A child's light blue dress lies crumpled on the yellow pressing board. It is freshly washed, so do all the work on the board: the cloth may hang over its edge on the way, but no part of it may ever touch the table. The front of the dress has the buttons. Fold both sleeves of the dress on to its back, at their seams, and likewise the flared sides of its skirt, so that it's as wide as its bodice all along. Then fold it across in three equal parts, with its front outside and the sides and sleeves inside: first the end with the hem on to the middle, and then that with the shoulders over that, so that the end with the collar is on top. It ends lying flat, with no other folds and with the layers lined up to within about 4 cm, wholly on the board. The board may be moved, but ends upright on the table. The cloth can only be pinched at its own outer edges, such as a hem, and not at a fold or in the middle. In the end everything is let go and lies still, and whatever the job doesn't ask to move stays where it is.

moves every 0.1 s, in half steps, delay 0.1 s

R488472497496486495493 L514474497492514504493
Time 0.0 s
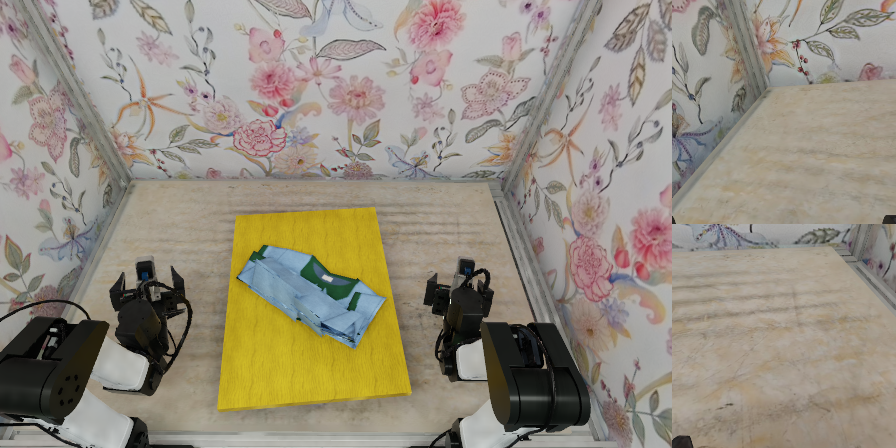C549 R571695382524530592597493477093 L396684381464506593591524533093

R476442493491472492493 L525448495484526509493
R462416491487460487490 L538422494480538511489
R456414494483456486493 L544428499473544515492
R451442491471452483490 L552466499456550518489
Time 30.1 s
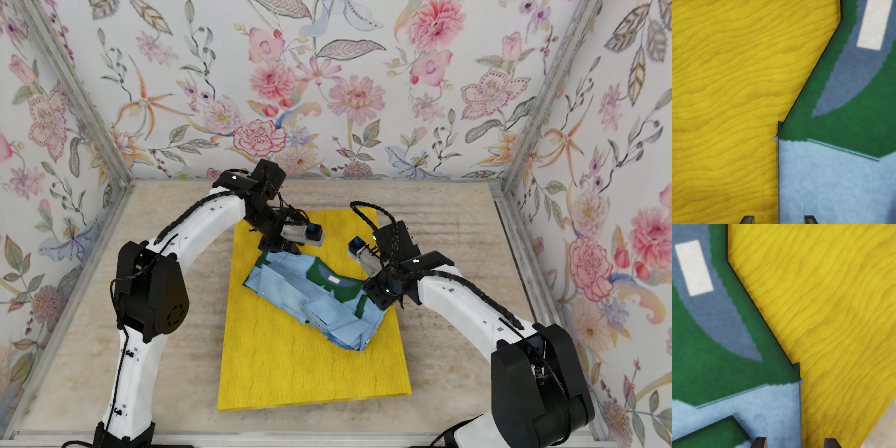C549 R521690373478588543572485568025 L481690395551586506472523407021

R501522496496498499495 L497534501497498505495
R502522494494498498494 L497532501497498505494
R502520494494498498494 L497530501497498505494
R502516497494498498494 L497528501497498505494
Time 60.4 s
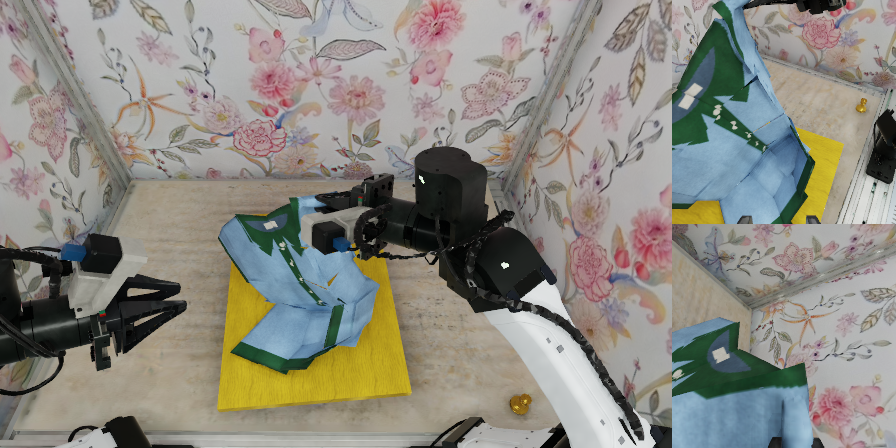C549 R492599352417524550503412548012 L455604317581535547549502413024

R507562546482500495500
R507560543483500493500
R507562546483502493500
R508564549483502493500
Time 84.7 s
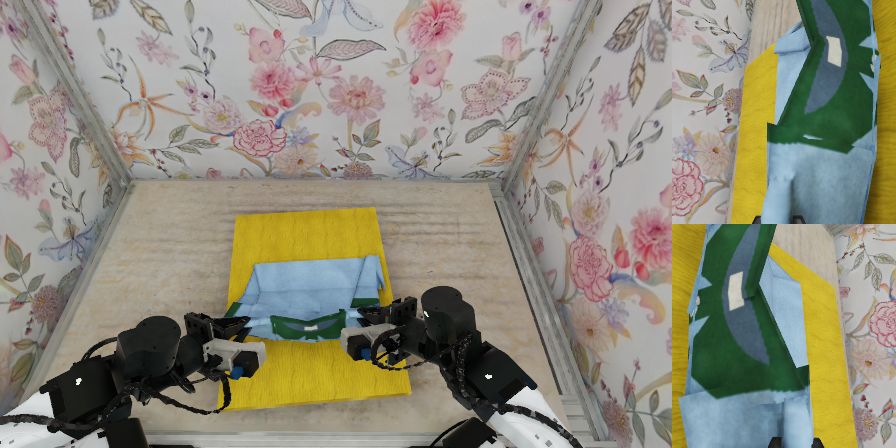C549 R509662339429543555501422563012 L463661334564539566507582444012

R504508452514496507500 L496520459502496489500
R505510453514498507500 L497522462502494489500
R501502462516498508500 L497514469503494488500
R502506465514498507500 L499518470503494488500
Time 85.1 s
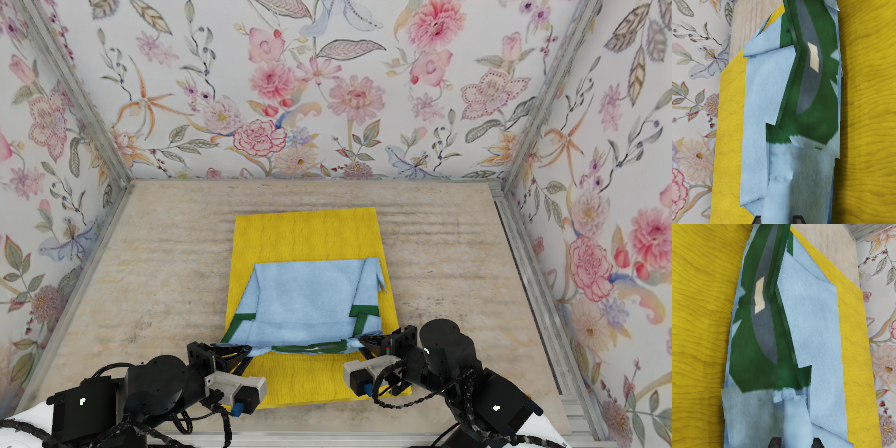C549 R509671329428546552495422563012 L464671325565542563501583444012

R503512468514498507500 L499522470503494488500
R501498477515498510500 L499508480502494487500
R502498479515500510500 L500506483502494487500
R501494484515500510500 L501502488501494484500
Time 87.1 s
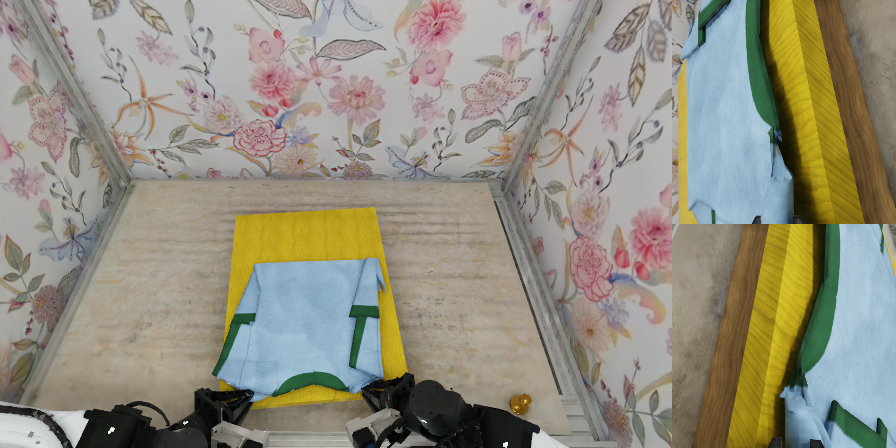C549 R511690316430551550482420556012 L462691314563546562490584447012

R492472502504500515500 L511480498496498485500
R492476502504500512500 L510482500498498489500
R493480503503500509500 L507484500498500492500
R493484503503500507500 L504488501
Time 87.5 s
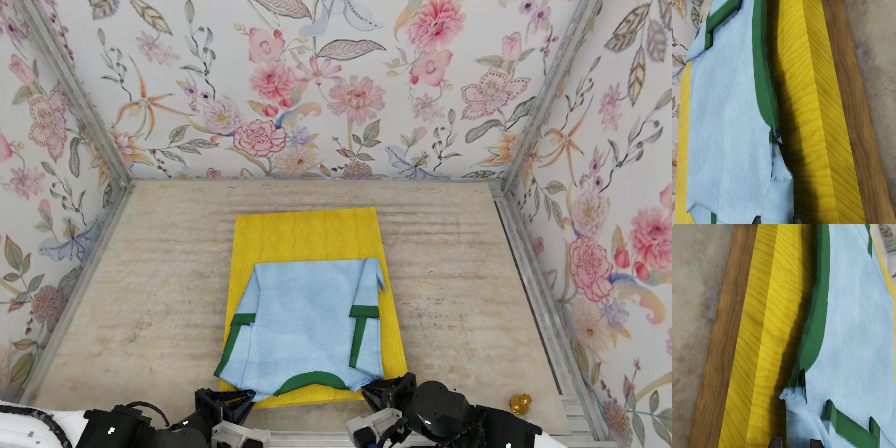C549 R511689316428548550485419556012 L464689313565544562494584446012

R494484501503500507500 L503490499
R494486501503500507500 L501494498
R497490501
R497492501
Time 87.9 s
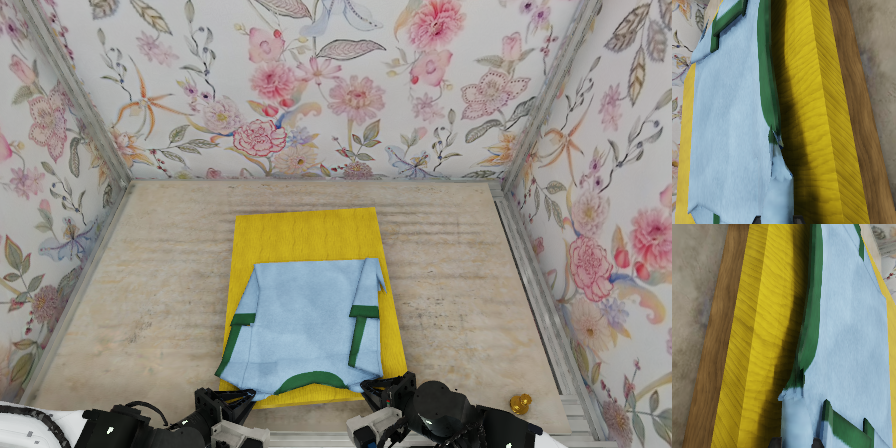C549 R510687317427546551487418556012 L464688313566543562496584445012

hold
hold
hold
hold
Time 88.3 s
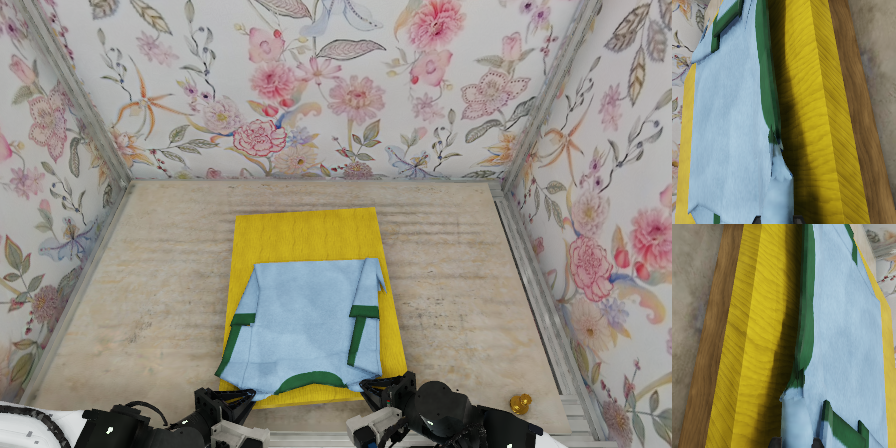C549 R510687317426545551488417555012 L464688313566543562496584445012

hold
hold
hold
hold
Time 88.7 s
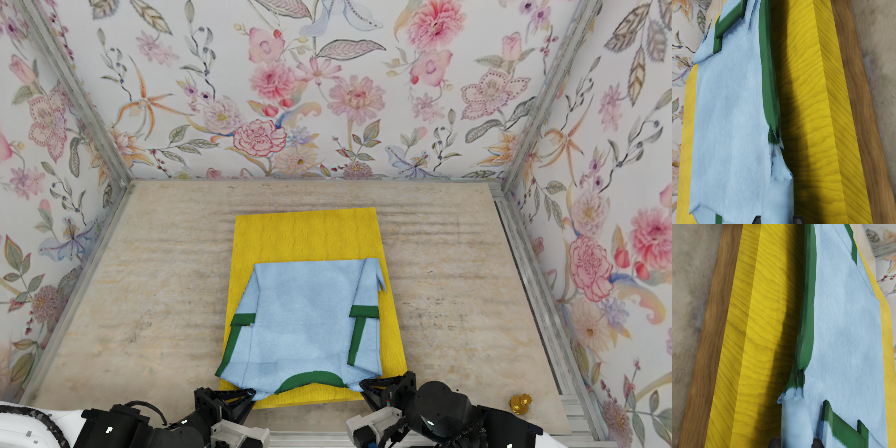C549 R510687317426545551488417555012 L464688313566543562497584445012

hold
hold
hold
R500502500499500497517 L502500501500500500516
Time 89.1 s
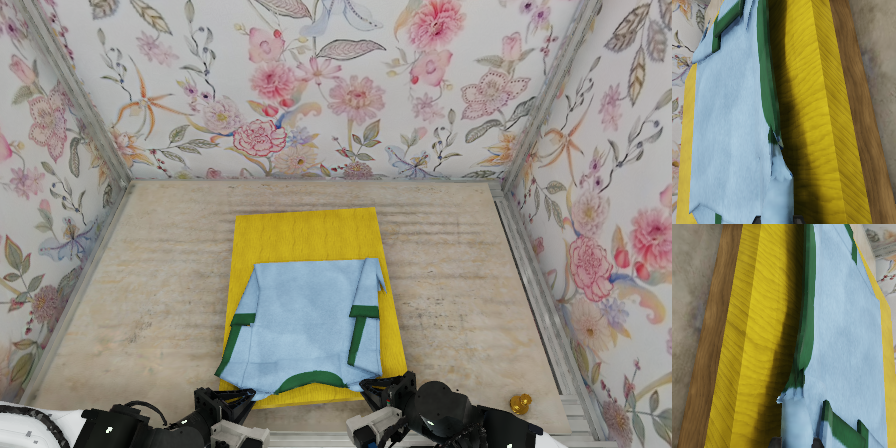C549 R510687317426545551488417555012 L464688313566543562496584445012

R500502500499500497517 L502500501500500500516
R500500500498500499510 L501500498500500500510
hold
R502496501
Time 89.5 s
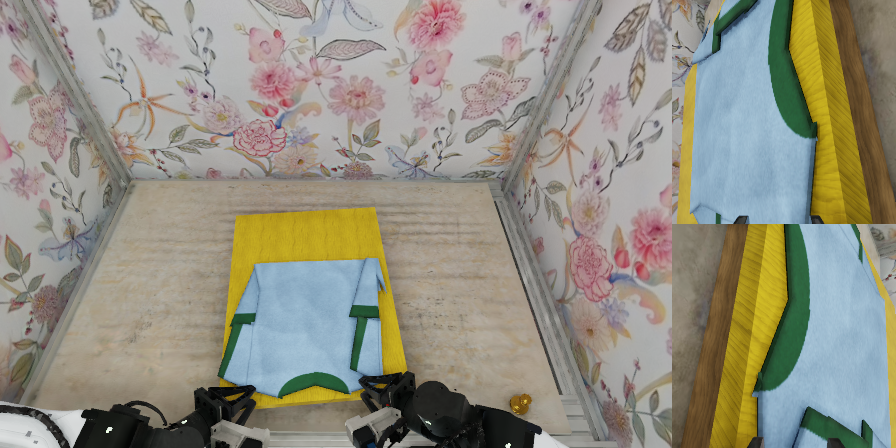C549 R510687317427546550486418555028 L464688313566543562496584446027

R500496500
R514478490500498500518 L488484489500500500518
R530460481498500496518 L475466476500498500518
R536450483494506498518 L467456480497492498518
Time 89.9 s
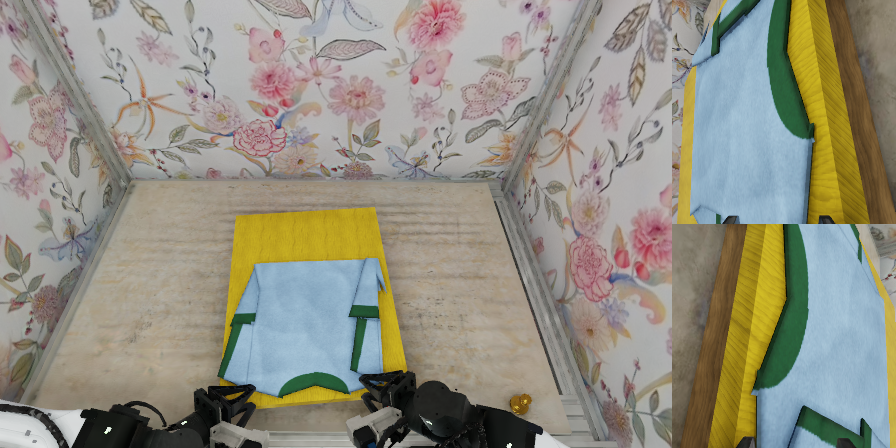C549 R511686316427546550487418555041 L464686311567543560495584446039

R534462489487514498509 L459462496497482498509
R528490509478528500505 L457482521494468498505
R521506526473538501500 L460494531491462499500
R514508536471544504500 L466498535489460498500
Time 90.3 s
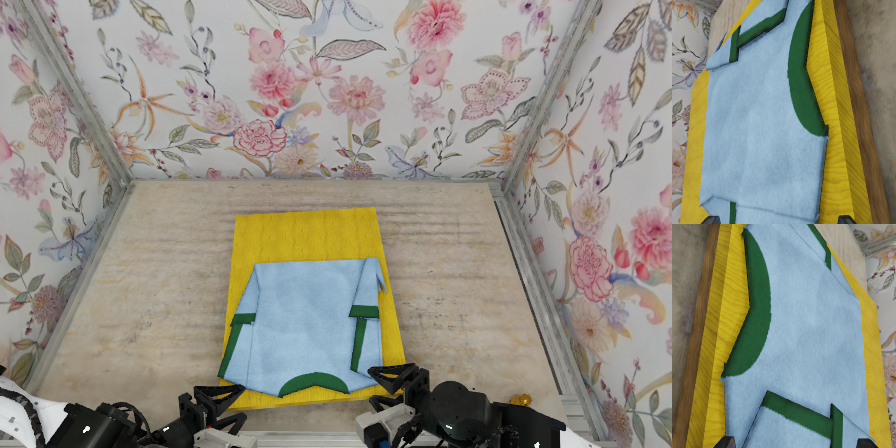C549 R513677315427545552493420560054 L461679308566544561500581441052

R509500540470546511500 L472496534487460494500
R505490542473548518500 L474492535487460491500
R501480544474550524500 L475492534488460489500
R497478544476550525500 L475492534488460489500
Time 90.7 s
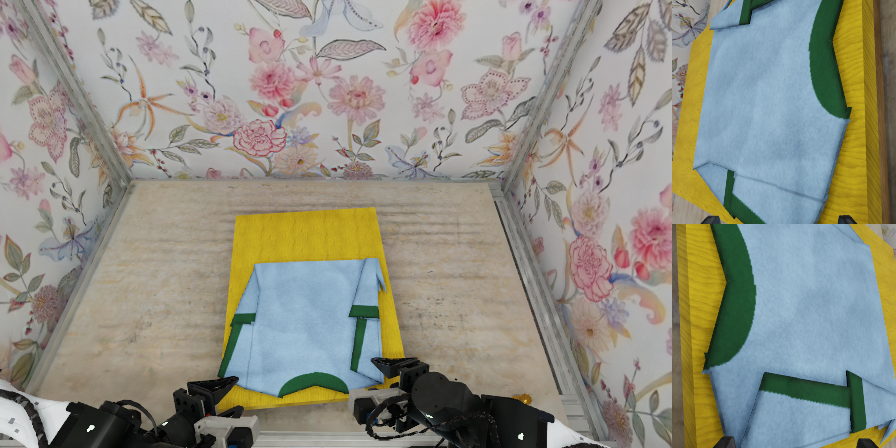C549 R514678320438553558509431572054 L459677312557547567513576436053

R497476544476550525500 L476494532488460489500
R497478544476550528500 L475494534488460489500
R500478543476550528500 L474494531488462489500
R500482543476550528500 L475496529487462491500
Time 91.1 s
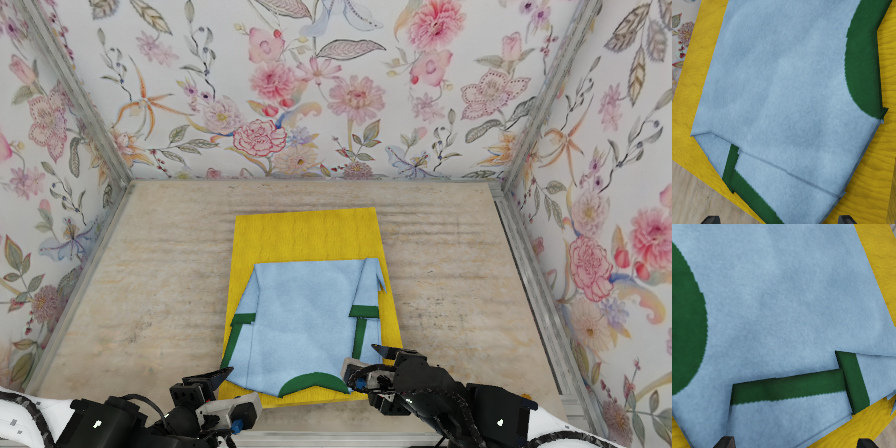C549 R514677327448556565532443575054 L457676316547550573529569434053

R500482543476548525500 L476500528487464491500
R500486543476548525495 L478504526486464493495
R499488540476548525495 L476508525483464493495
R499492538476548525494 L475508522483466493494
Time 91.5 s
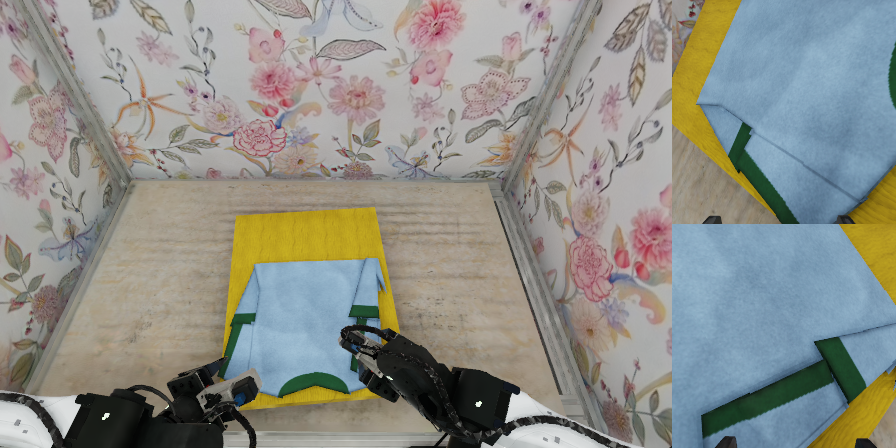C549 R513675333458561568555457572051 L456674320536553577545562436050

R500492539477548523500 L475508522483466493500
R502494540477550523494 L477510520483466493494
R503494538475550522495 L477510520483466493495
R505498535475548522494 L477510520483466493494
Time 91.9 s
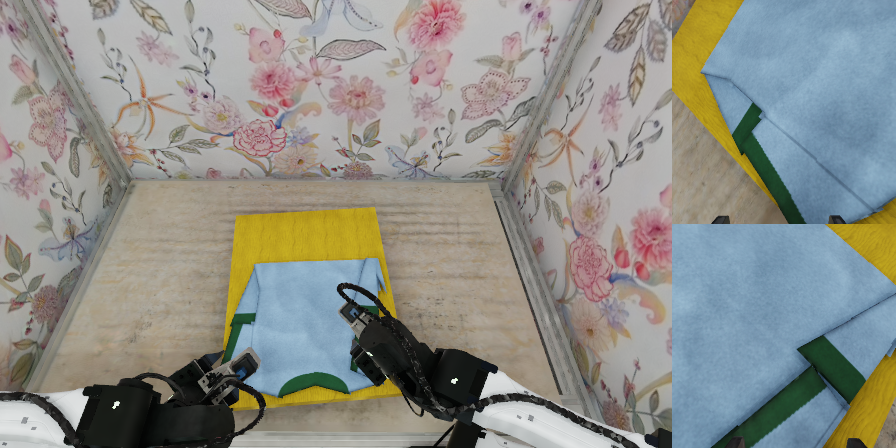C549 R512675340467566568574473561044 L454674324526558577559554440043

R506500533475548519500 L475510519483466493500
R509506530473546518495 L476512518483466493494
R506506526470546519500 L476510518483468493500
R506508526469546517494 L476514518483468493495
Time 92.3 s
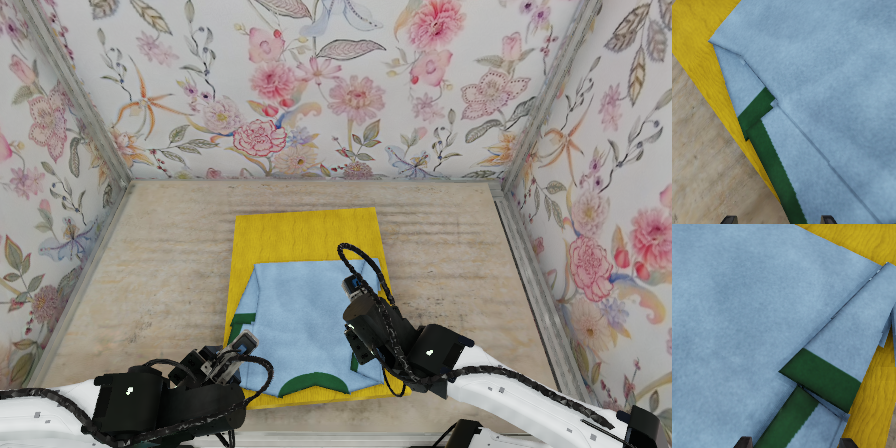C549 R512674347477571567589488544037 L452675328516563576571546447036

R506512523469544517500 L476514518483466493500
R507514522467544516500 L475518515480466494500
R509516518466544518500 L475520515480466494500
R508518517466544518500 L475522515480468494500
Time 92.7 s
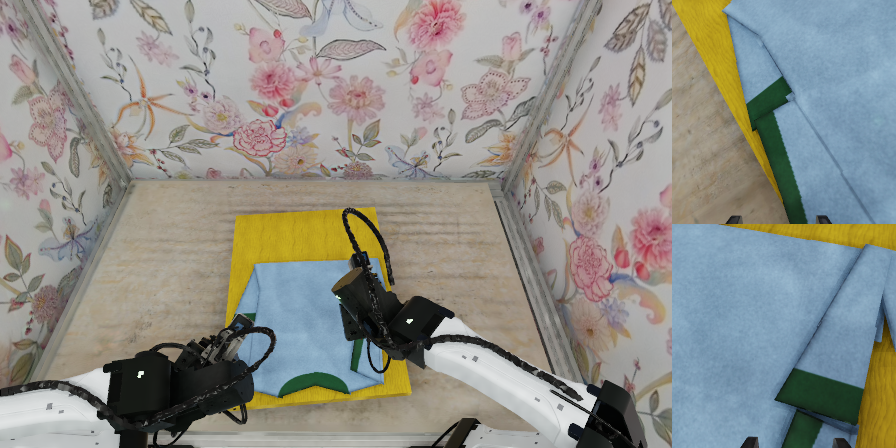C549 R511674353484577561597502523033 L451675331507569572582537457033

R508518517467544516500 L477524513482468495500
R508518506474530509500 L481520506487478498500
R509518504474528509495 L482520505487480498495
R512516501476526508495 L481518504487480498495
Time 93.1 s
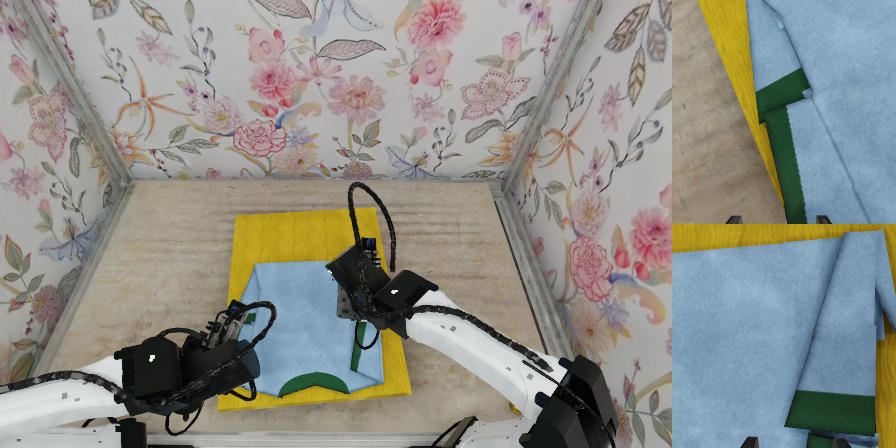C549 R511676358488583555599513502032 L449678334500574568589530466031

R511514505476526508500 L480518508487478498500
R508514498481518504500 L483514503490484500500
R511516495482516502500 L484514502490486500500
R511516495479518503500 L483514503490486500500
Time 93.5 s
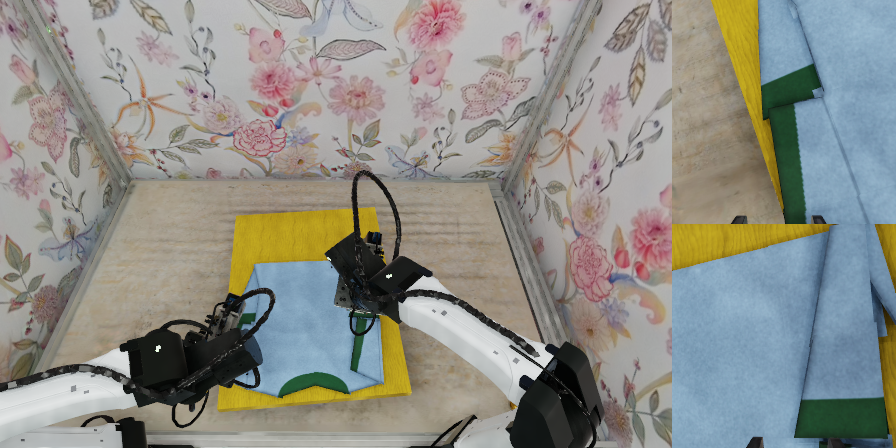C549 R510676361489586550598519489028 L448679336497577564593526473028

R511514502479520503500 L481516506490482500500
R509514504478522504500 L482516505490482500500
R511514495483514500500 L484512502492486502500
R512514489487508498500 L487508498494492501500
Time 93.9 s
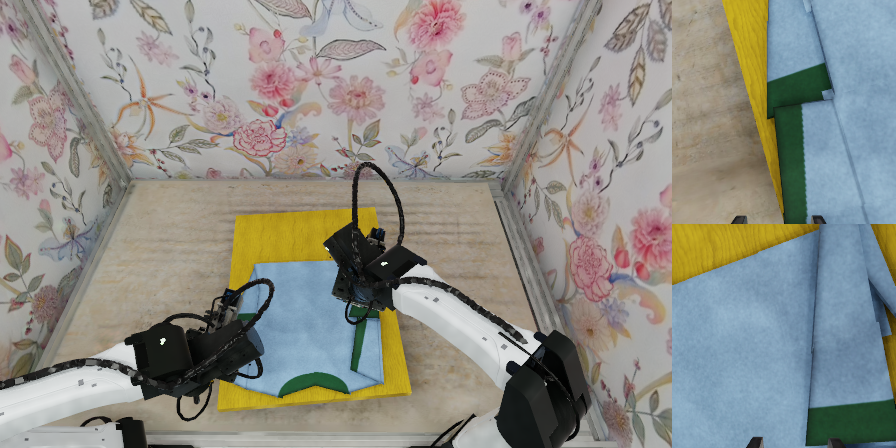C549 R510677363490588545595522478028 L447681337494579561595523479028

R514512483489504495500 L485508497495494504500
R513512485489502495500 L485508497497496505500
R515512486490500493500 L485506497497496505500
R513510487492500494500 L485506497498498506500
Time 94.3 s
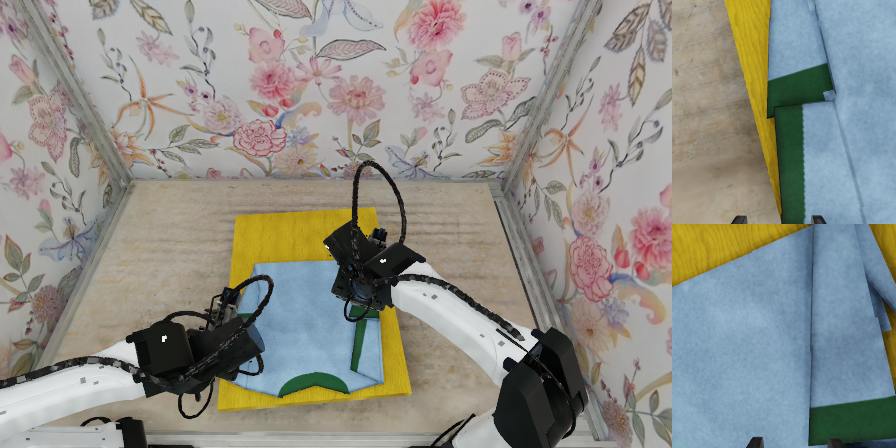C549 R510677363490589544594523475028 L447681337494580559596521481028

R511508491493500496500 L488506497
R507506493495500497500 L492504497
R503504495 L494504498
L496504499
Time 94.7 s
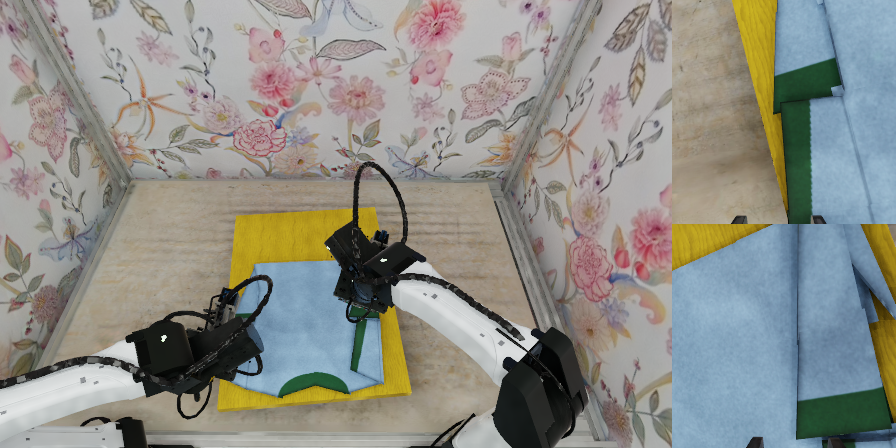C549 R512678362492591541594520474028 L446681337492581559596523481028

L497504501
L497502501
L497502501
L497502501
L497504501
hold
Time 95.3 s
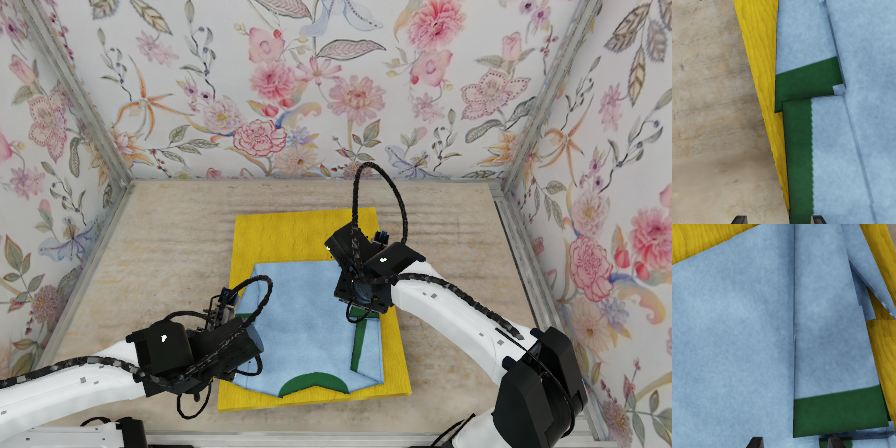C549 R512679361492591540594520474028 L446682337492581559596523481028

hold
hold
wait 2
R500512507 L503510509500496500500
R501526513 L506524519500492500500
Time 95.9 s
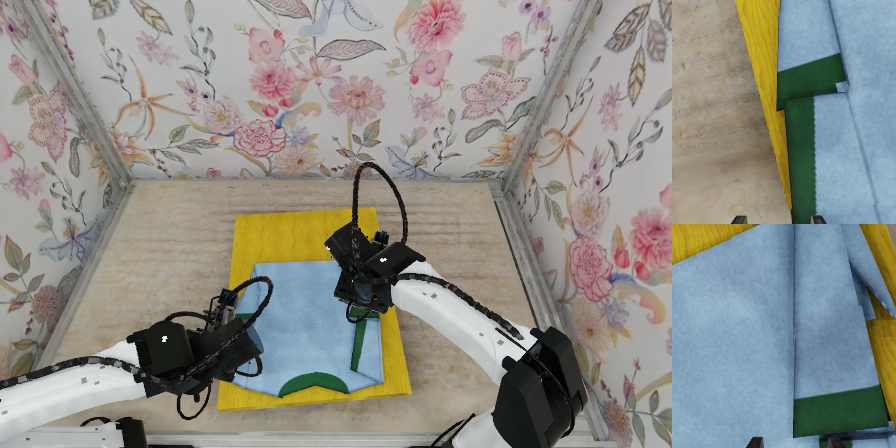C549 R512679361492591540594520474028 L445682337492581558595524481028

R503540517 L508536524500488500500
R504554515499502497500 L510540528501488498500
R503554509 L513532523503490495500
R502546508 L513524521504492493500
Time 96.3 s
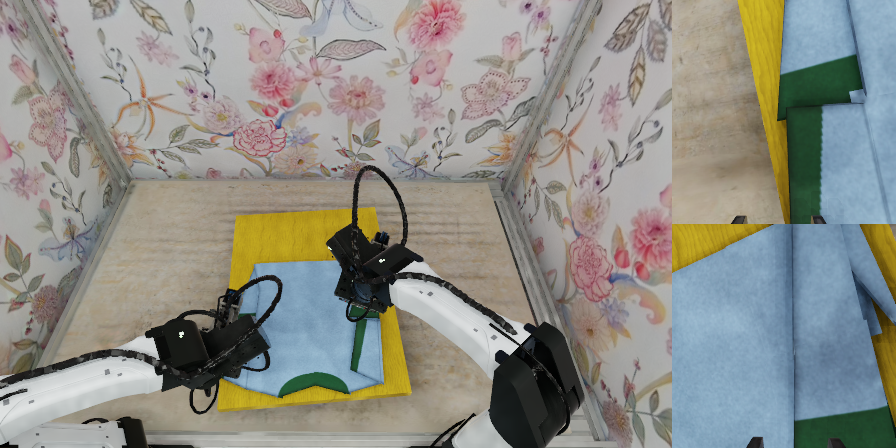C549 R512683364492591541594520473028 L445688340486581557596526486028

R503536507 L513518513504494493500
R505534503 L510518510503496495500
R506534499 L508518506
R506536499 L507518504
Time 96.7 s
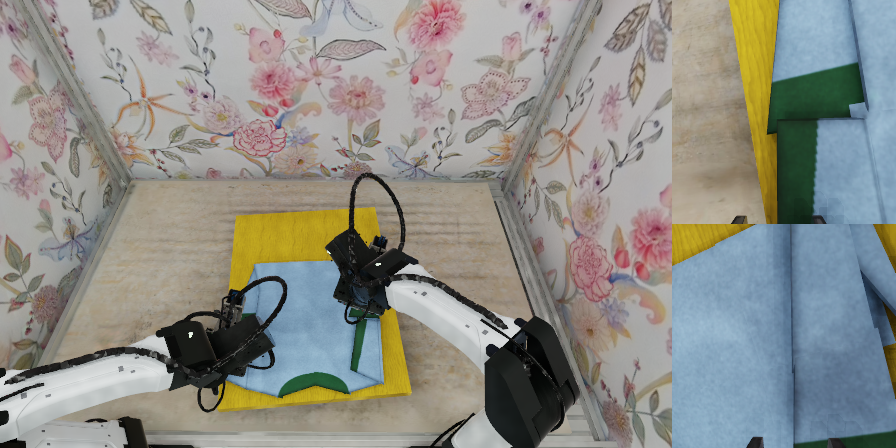C549 R512686365492591541594521472028 L446692341486581557596525488028

R506528499 L505512503
R506522499 L504508501
R507518497499500497495 L501508498497498498495
R508518496498500496495 L499508497496500499495
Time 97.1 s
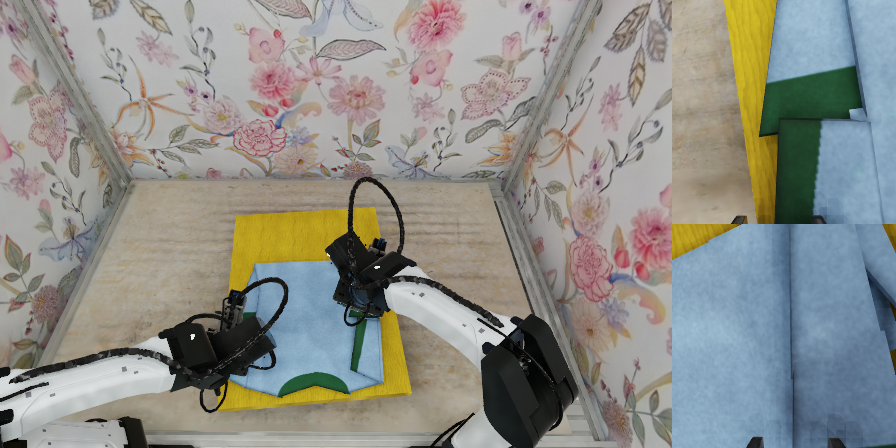C549 R511688365492590542594521473027 L447692342487580559596524489027

R509518494498500496494 L501508496496500499494
R508514496498500496494 L502508497496500499494
R507510497498500499494 L503506495496500499494
R503504499500500500494 L502506497496500499494
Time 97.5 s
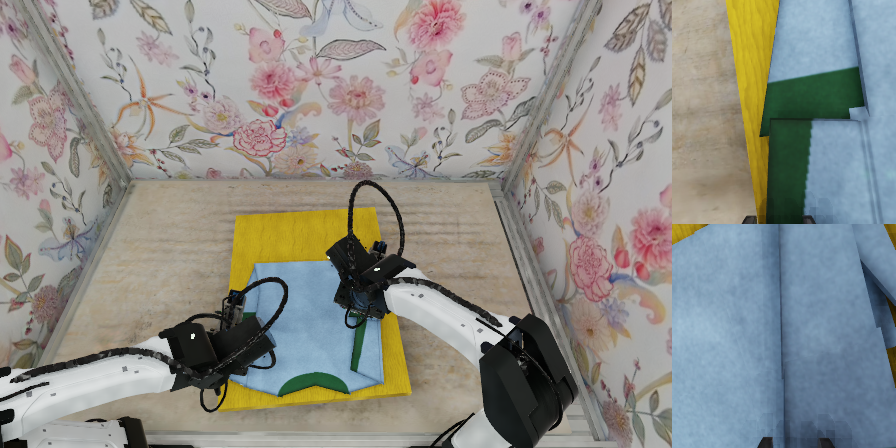C549 R512690364492591541594520472019 L446693342486580559597524490019

R502502501500500500494 L501506496496500499494
R501500498500500500494 L501506496496500499494
R501500498498500499495 L501504496497500501495
R501500498498500499495 L501504496497500501495
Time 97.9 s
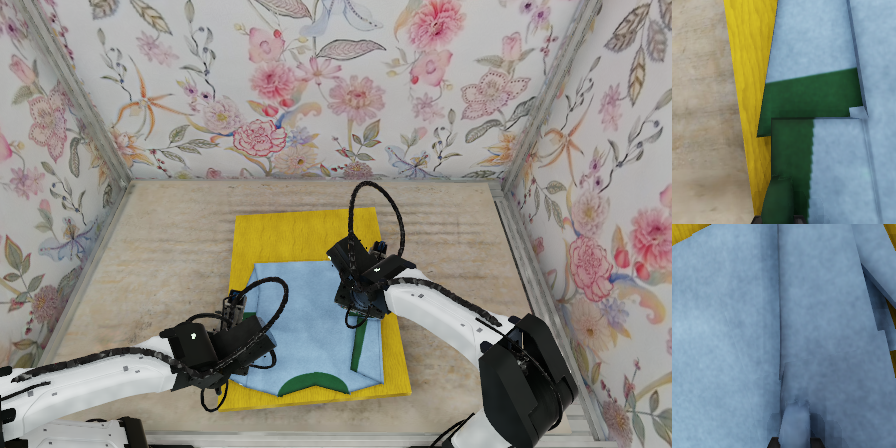C549 R512690365492591541594520472012 L447693343487580559597524490012

R501500498498500499495 L501504496497500501495
R501500498498500499495 L501502496498500499495
R508474498484494502507 L508470496493500500507
R516448498471490504500 L514438497486498500500
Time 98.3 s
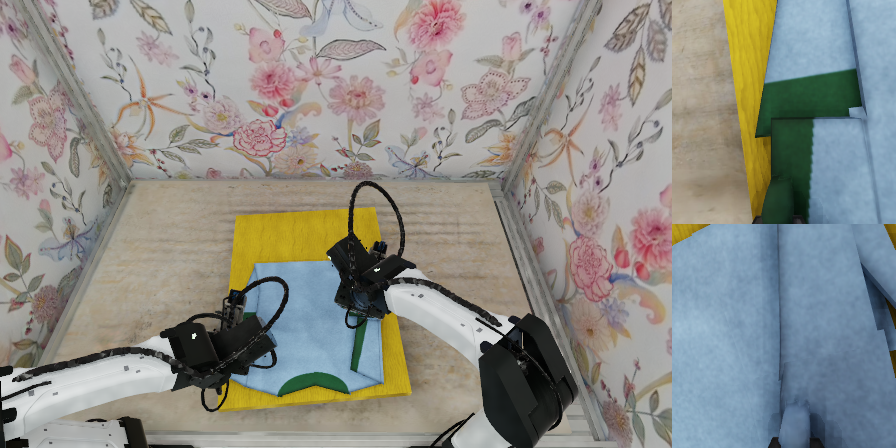C549 R512690365492591540594520472012 L447693342487580558597523490012

R524424500462482506500 L529410500483494500500
R528414490460472509500 L535392505487488498500
R520448475467472506500 L519422501493490503500
R509480465474478502500 L498458496497494505500
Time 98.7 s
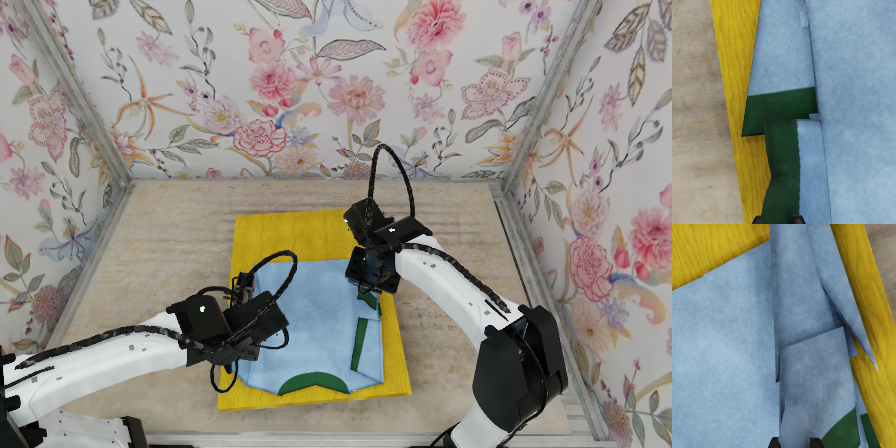C549 R517679370488595528595520474012 L454681343487586550597520491012

R497502462481484499500 L481484492500496507500
R491500474489490502500 L487486498
R488494485495494504500 L497484505507498500500
R488492492498494503500 L500482507508500498500
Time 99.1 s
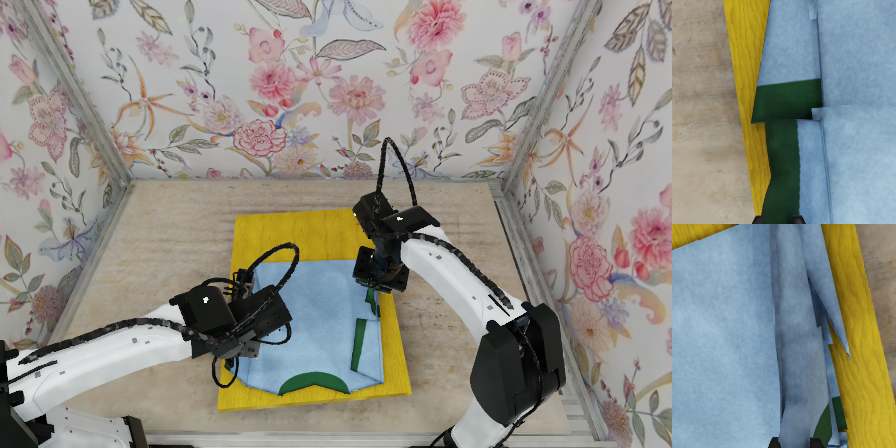C549 R519679366488597519596517478012 L452680341483587546597523492012

R489492495 L500482510508500498500
R491492499 L500484510508500498500
R494494501 L502484508508500498500
R499498502 L500486507506500499500
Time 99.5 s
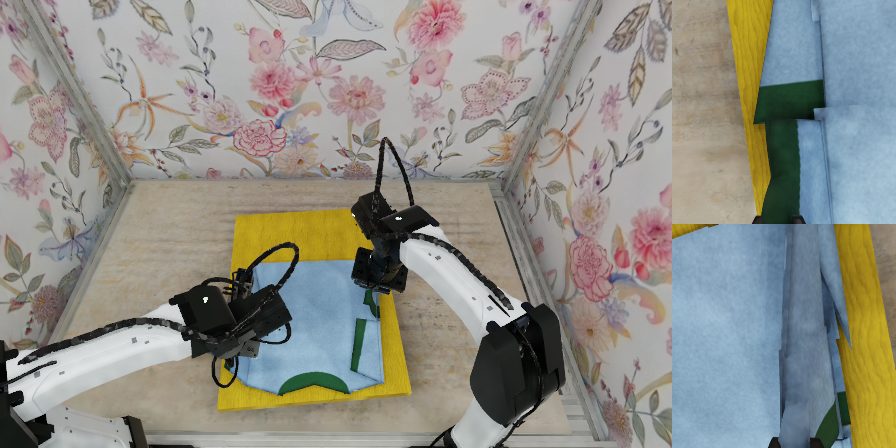C549 R518678365486597518596517480012 L452679342483587547597523492012

L501490506
L501492503
hold
hold
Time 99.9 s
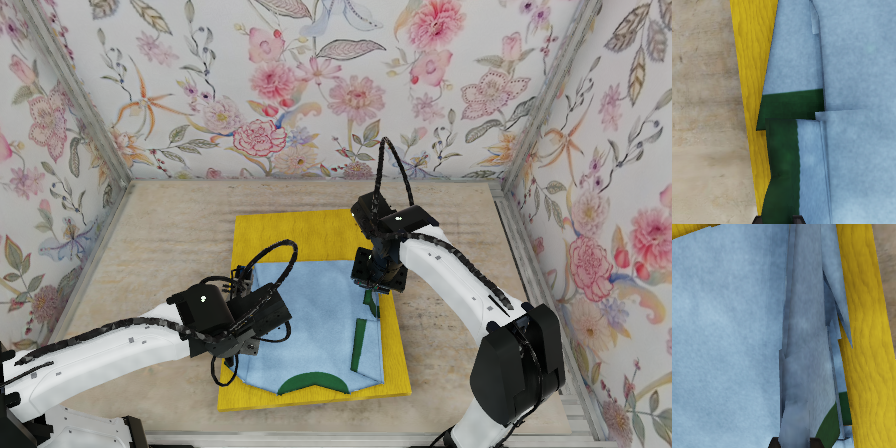C549 R518678365486597518596517480012 L452678343483586549597523493012

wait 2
R509496501499496509500 L510498500499498504500
R518492502497492515500 L517496500499496509500
R528492502495486521500 L529500500497494515500
R534494499498482525500 L529510500495492521500
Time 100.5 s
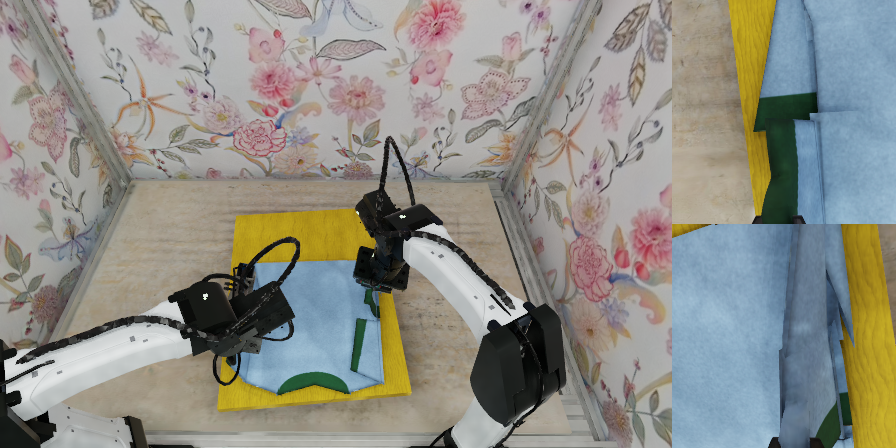C549 R519678366482597516596521482012 L454676343483585550597523493012

R536500490499474530500 L530522499495488525500
R535508485502470533500 L528526497496486527500
R529514486506468533500 L527528496499486526500
R521516490511468534500 L521532495501486527500
